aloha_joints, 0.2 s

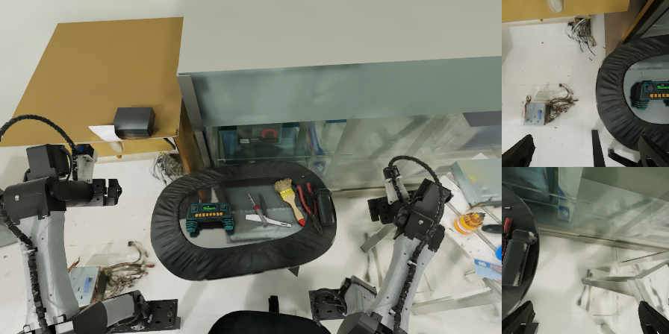R joints -37 56 57 -51 -17 -40, 242 -432 214, 66 -13 -74, 7 -97 24, 93. L joints 12 76 99 -84 5 12, 272 350 308, 48 1 -87, -2 -100 -2, 93. Camera -87 -35 978, 52 -1 -85, -6 -100 -2
[0.204, 1.328, 1.727, -1.472, 0.092, 0.206, 1.00, -0.642, 0.982, 0.992, -0.891, -0.293, -0.703, 1.00]

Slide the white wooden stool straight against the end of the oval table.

[0.204, 1.328, 1.727, -1.472, 0.092, 0.206, 1.00, -0.785, 0.914, 0.814, -0.598, -0.435, -0.939, 1.00]
